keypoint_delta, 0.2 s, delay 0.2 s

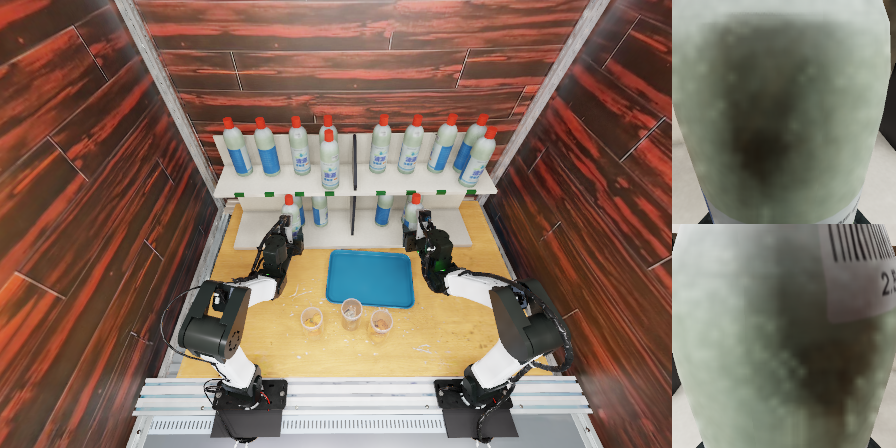R 254 723 576, -14 22 96, 99 -4 15, 58. L -157 732 572, 11 20 97, 99 3 -12, 58. Camera 902, -1 78 63, 100 1 0

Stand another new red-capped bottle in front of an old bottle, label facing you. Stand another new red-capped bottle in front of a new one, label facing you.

R499421498540451519519456498 L479427497517455494544460506
